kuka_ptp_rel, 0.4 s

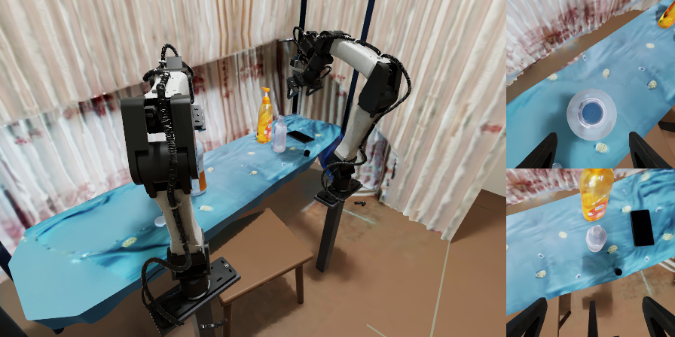R joints -10 73 92 -76 0 0, 281 -362 758, 53 -10 -84, -18 -98 -1, 93. L joints -30 79 80 -49 0 0, 325 120 721, 58 -34 -74, -51 -86 0, 71. Camera -357 444 1017, 64 -57 -52, -66 -75 0

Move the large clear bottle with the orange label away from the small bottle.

R: PTP_REL {A1 -0.08, A2 -0.06, A3 -0.16, A4 0.03, A5 0.03, A6 -0.11}
R: GRIP(93.8)
L: PTP_REL {A1 -0.10, A2 3.60, A3 -2.14, A4 5.79, A5 -0.08, A6 -0.07}
L: GRIP(30.4)
